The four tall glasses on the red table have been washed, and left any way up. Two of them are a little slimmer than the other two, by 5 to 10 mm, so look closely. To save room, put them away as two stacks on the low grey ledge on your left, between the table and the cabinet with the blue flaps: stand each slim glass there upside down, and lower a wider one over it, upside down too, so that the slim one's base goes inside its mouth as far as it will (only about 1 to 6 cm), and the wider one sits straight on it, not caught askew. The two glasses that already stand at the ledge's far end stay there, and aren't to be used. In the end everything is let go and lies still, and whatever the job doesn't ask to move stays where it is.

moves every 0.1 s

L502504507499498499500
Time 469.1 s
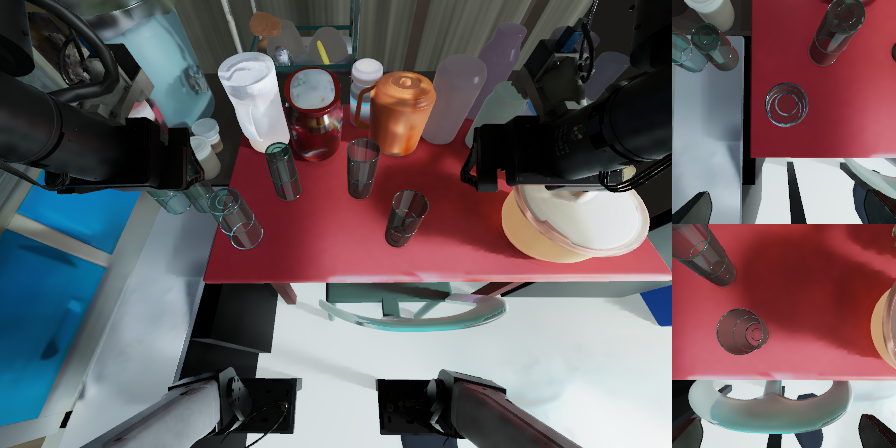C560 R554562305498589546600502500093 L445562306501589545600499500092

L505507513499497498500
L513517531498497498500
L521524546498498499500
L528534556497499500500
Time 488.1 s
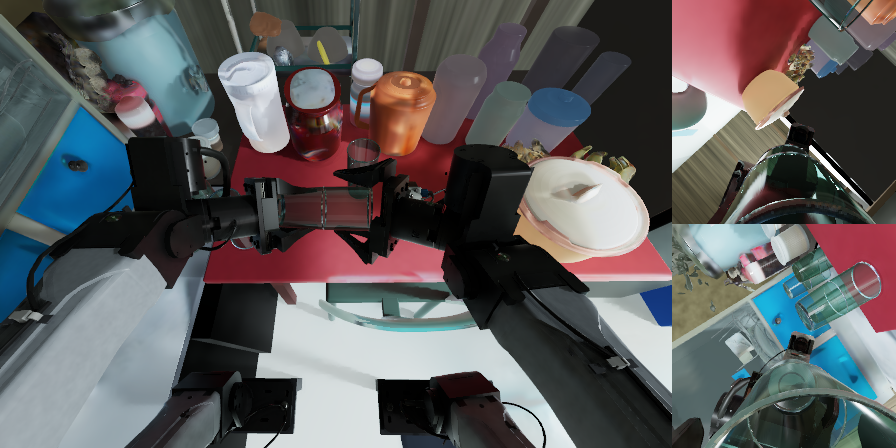C560 R500575305414526543501587450092 L493580306586537536499431572055

R506499485506491500500 L498491495514510500490
R526503493512497492500 L485492496517510502490
R543505504518504484500 L472492501520508504490
R548506519522507473500 L457494510520503510490
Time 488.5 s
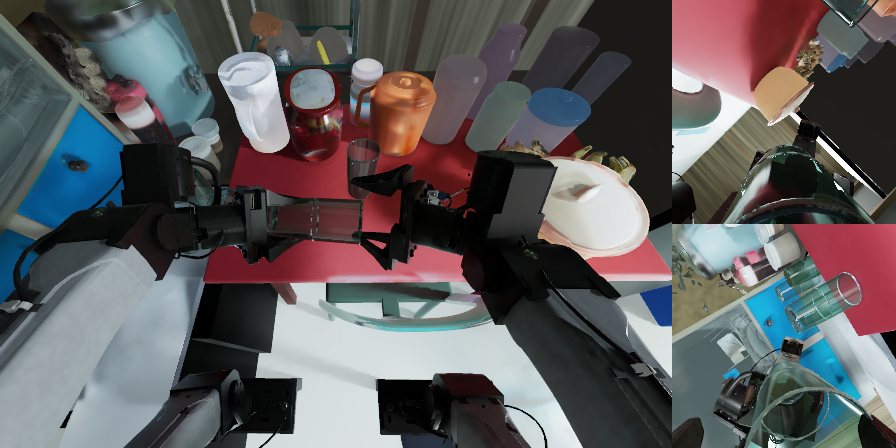C560 R509577304416531545507588453092 L488582302586539533505430571055

R545504530525507465500 L448499513519500517490
R535507536525502458500 L441502510519498525490
R529515538522500455500 L436505507520497532490
R523516539521496452500 L433508502518498538490
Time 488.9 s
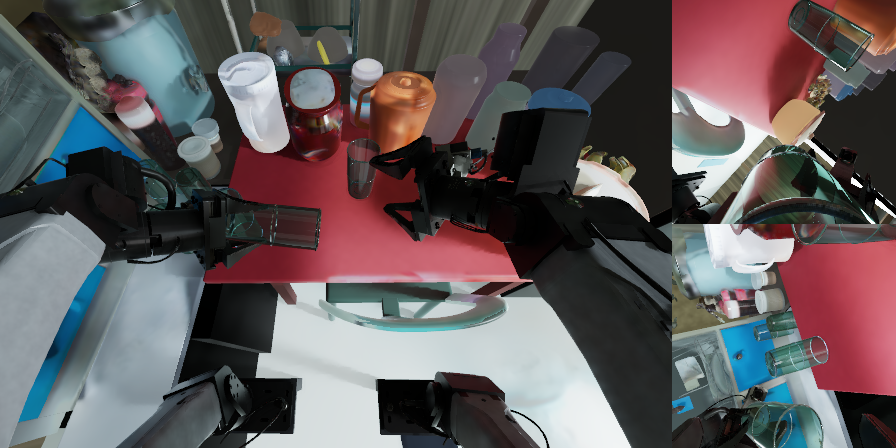C560 R518576315431547556539588474092 L470586302574554540516427567055

R519517537519493450500 L431511498514498541490
R517517537517491449500 L430512493510499544490
R518517537516490449500 L429512489508500545490
R518517536514489448500 L429511486504500546490
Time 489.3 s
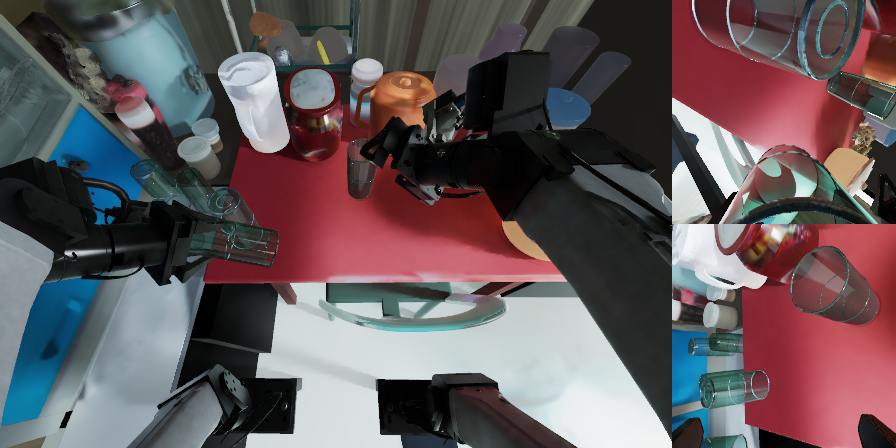C560 R520578327451564560577563496092 L450592298546576547542435564055

R518518535512488448500 L428511484501500545490
R516519535510487448500 L426512483497500545490
R515520536508487449500 L424514482494500544490
R506526534504489459500 L425518478490499542490
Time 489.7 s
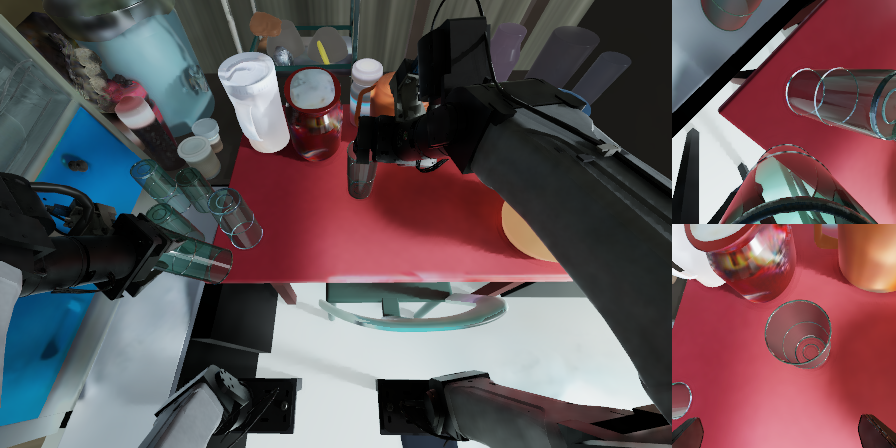C560 R520581339473573563596521516092 L429596294509588546564459565055

R497530532501490469500 L426522475487498540490
R497533524498494481500 L430525475486497536490
R500531518499498489500 L433527476486496533490
R504521509499500494500 L447534481489496524490
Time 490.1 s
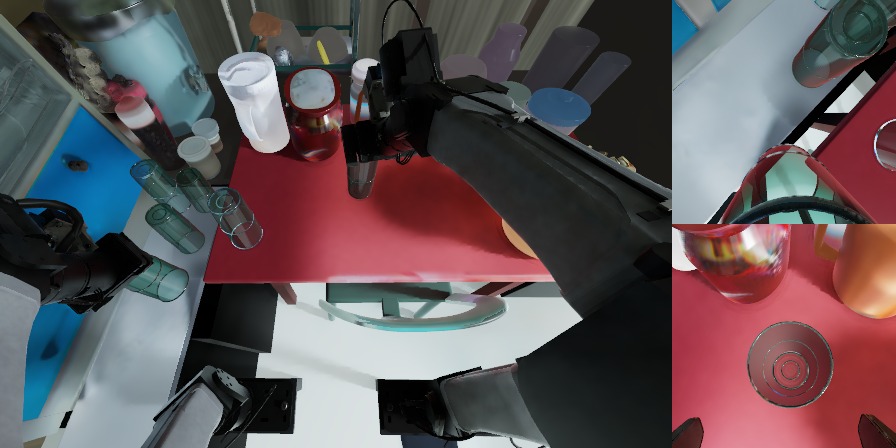C560 R517588347482576563597503524092 L409604289476589540571488570055

R505516502498501495500 L460542486492496516490
R504516498497501496500 L476541489493497508490
R504515497496501497500 L487534490494498504490
R504516497496501497500 L491518492496498503490
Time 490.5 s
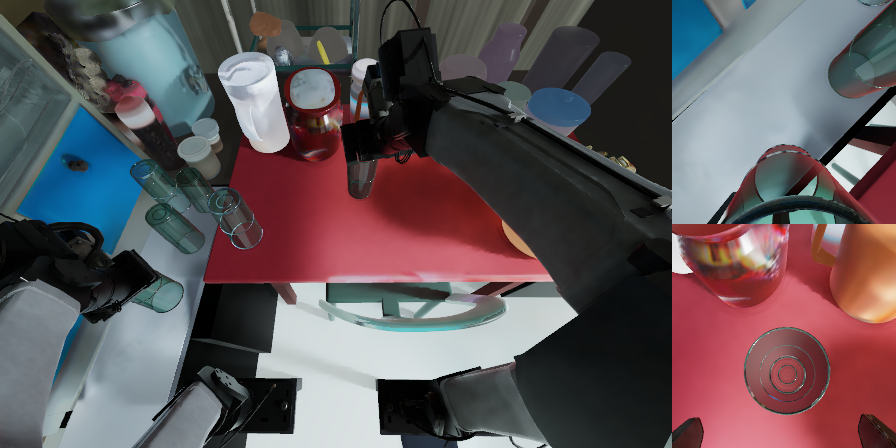C560 R517588348483575563597502524092 L404617288468588536570497571055

R504516497496501497500 L491507494497498503490
R503515497496501497500 L490501495498498503490
R503512496497500498500 L489500496498499503490
R502509496 L490500496498499503490
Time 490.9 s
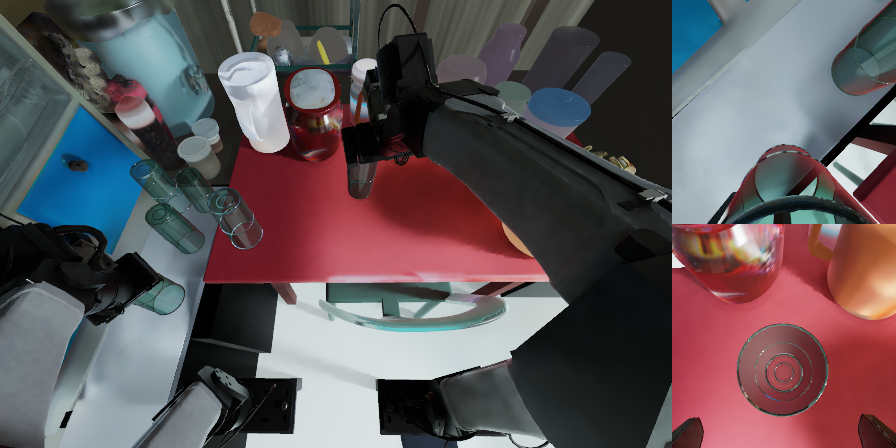C560 R518590348485577562597500524092 L403618287468588535570497571055

R501507496 L490500497498499503490
R501504498 L492500498498499503490
R501503498 L494500498
R500502499 L496499499
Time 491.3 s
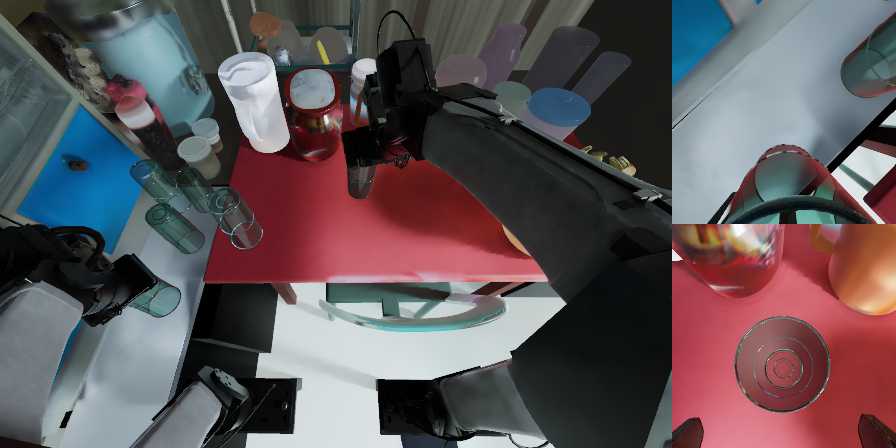C560 R518592347485578561597500524092 L402618286466588533570500572055

L498499500
hold
hold
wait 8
R499505504 L501505502503500500490
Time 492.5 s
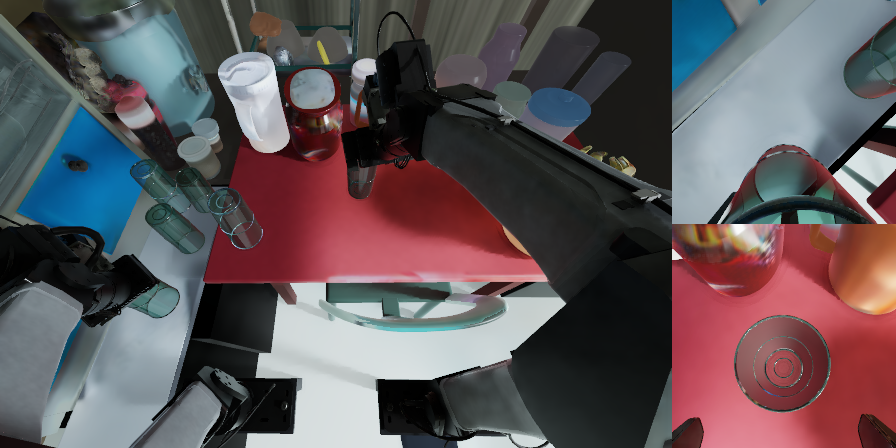C560 R518592347485578561597500524092 L401618286465587533570501572055

R499511507 L501511502505500501490
R497522514 L504525498505500502490
R496530519 L508537492504499501490
R496535520 L509535492
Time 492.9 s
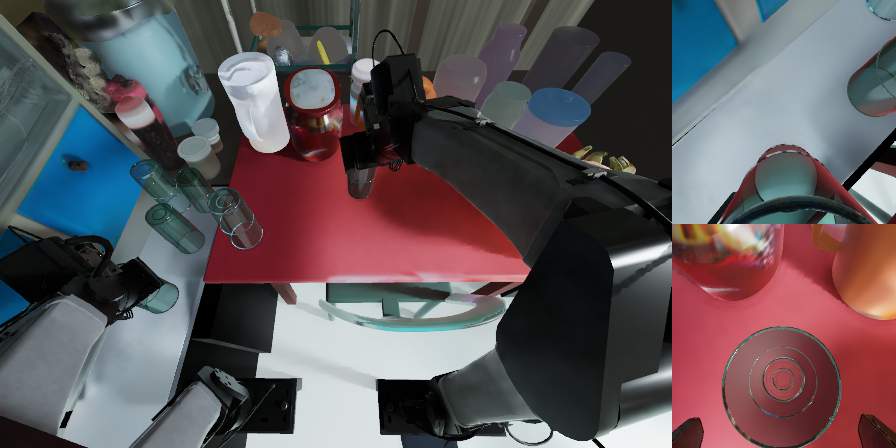C560 R517597351485577562597500524092 L399622288458582539569501572055

R496536518 L509531493500500496490
R497529515 L508523495499500496490
R497523513 L507518495500500496490
R498515510 L507513496500500497490
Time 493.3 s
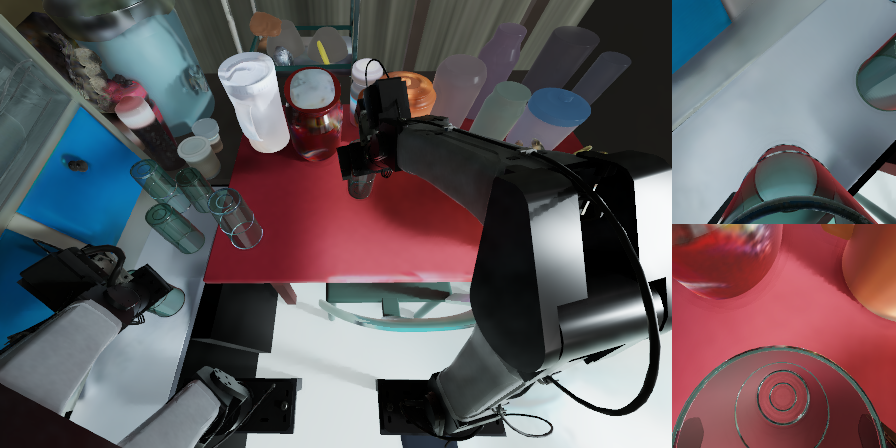C560 R516608356485578561597500524092 L399628287458582539569501572055

R498511508 L507510496500500497490
R499505505 L508509496500501497490
R499502504 L507508496500501497490
R499500503 L507507496500501497490
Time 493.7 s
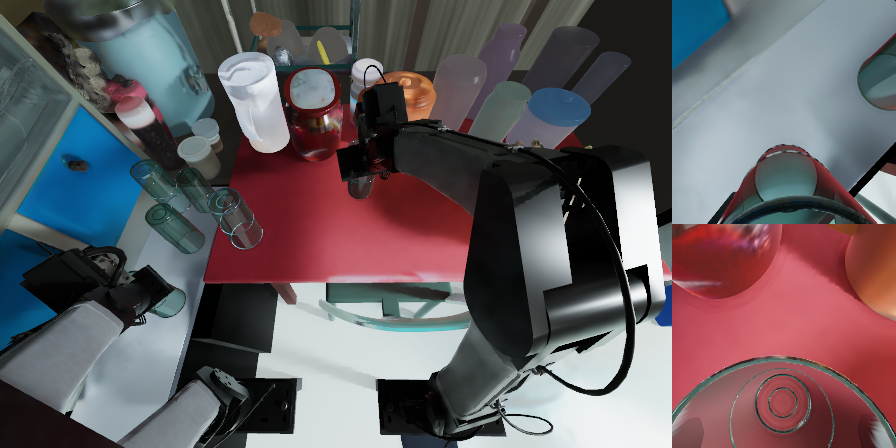C560 R516611358485578560597500524092 L399629287458582539569501572055

R499500503 L507507497500501497490
R499500503 L507507497500501497490
R499500503 L507507497500501497490
L507507497499501497490
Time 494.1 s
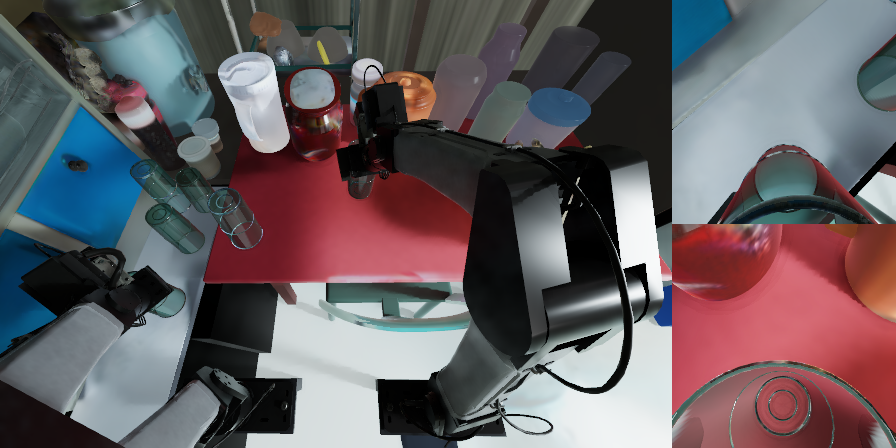C560 R516611358485578561597500524092 L399629287458582540569500573055

L507507497499501497490
L507506498499501497490
L506506498499501497490
L506506498499500497490
L506506498499500497490
L506506498499500497490
L505506497499500497490
L505506497499500497490
L505506498499500497490
L505506498499500497490
L505506498499500497490
L505506498
L505505498
L505505498
L504505498
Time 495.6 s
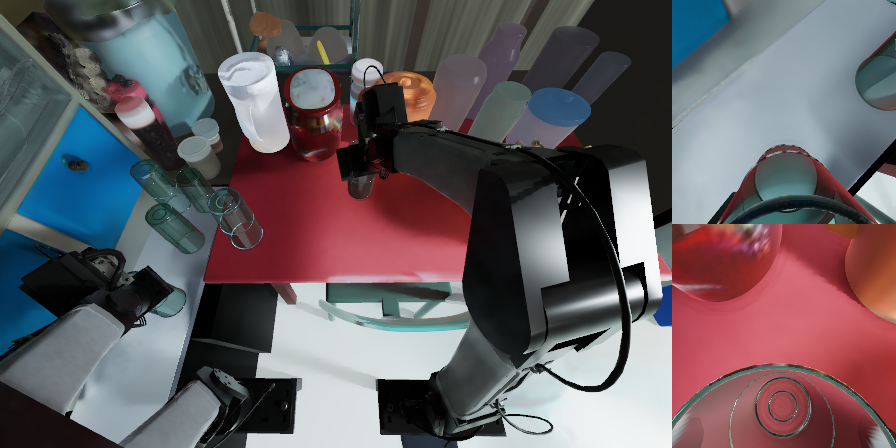C560 R516611358485578561597500524092 L400629287458581540569500572055

L504505499
L504505499
R500500500500500500460 L503503499499500498538
R500500500500500500460 L502500499499500498538
R500500500500500500460 L500498500499500499529
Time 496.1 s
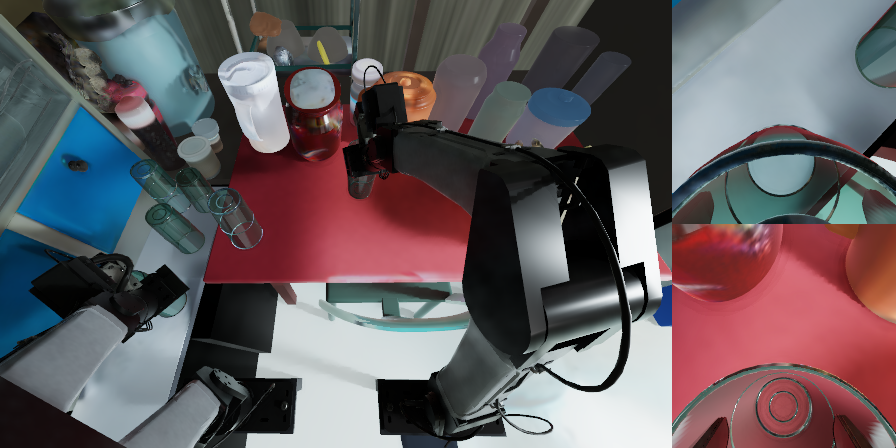C560 R516611358485578561597500524063 L403633285464585538570498572091

R501500500500500500460 L490486506502499504500
R500500500500500500460 L489480504502499505500
R500500500500501500460 L490474503502499506500
R501496500 L489460502503499508500
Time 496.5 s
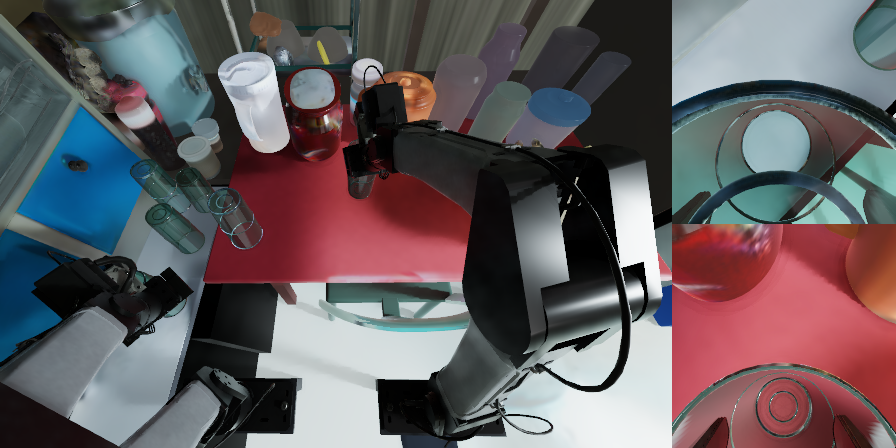C560 R516611358485578561597500524063 L406634283468587537570496571091

R501493500 L488448502504498509500
R491478497498501508490 L486438504506498511500
R482464495496501517490 L484432505507499512500
R476445487493503530490 L492430509512496506500
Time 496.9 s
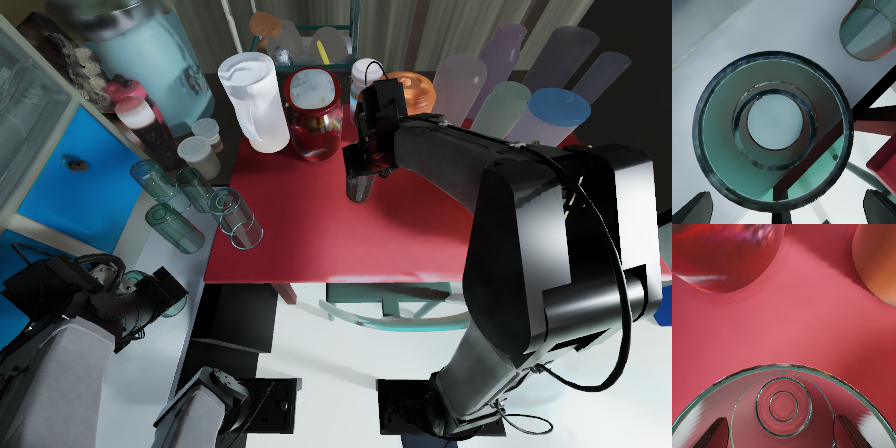C560 R515611356483581557597504523063 L410625280470588535570496571091

R472427482492506541490 L500428514518494500500
R474419478491508548490 L514426525528492492500
R479414476491511551490 L525426533535491486500
R480421472487510551490 L534433540538492479500
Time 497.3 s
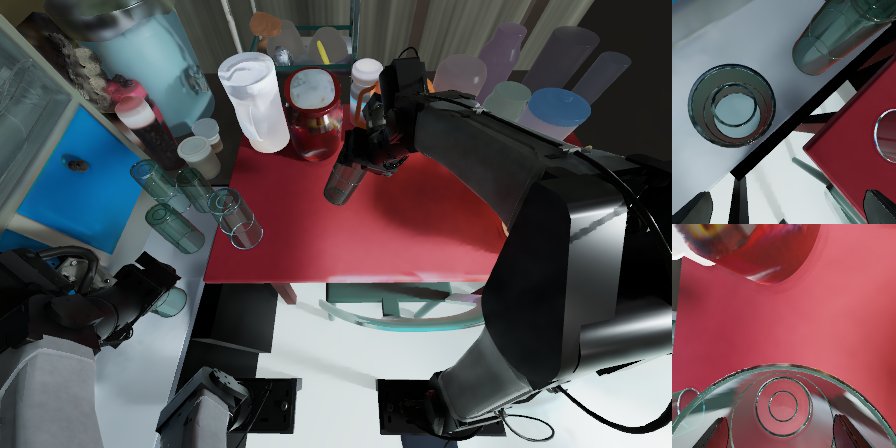C560 R508598348454577544587548507063 L418608284479582553563470572091

R479431466482508551490 L539440543538494474500
R479442460477506549490 L544447543535498468500
R480449456473504548490 L546451541533501465500
R481453454470501546490 L549457536528505461500
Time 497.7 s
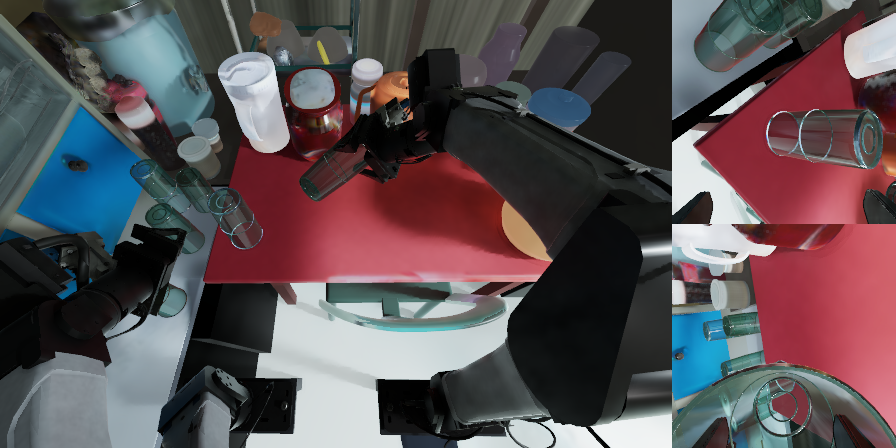C560 R504588339428560534558579483063 L432597296502563577545431556091

R483455454469499545490 L553462531524509459500
R487460458473498538490 L555464526519513457500
R490464462477497532490 L556465522515516457500
R493468472486497522490 L556466516509519457500
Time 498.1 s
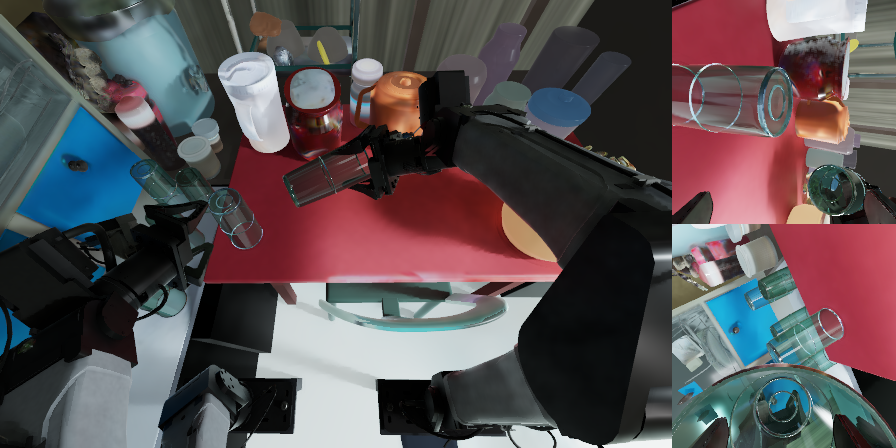C560 R501584330412543520531584456063 L448589305535537586519407533091

R496472479493498516490 L556468512504522458500
R498474485498498511490 L554470508500525462500
R500475488501498508490 L553471505497527466500
R501475491503498507490 L548473503498527475500
